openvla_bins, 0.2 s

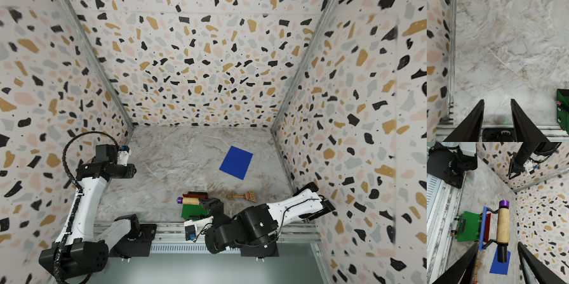R -46 250 560, -67 -10 74, -2 -99 -15, 64. L -411 145 740, -3 19 98, 100 1 3, 43. Camera 872, 4 -64 -76

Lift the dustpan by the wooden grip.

128 131 132 129 128 127 176 128 128 128 128 128 128 119
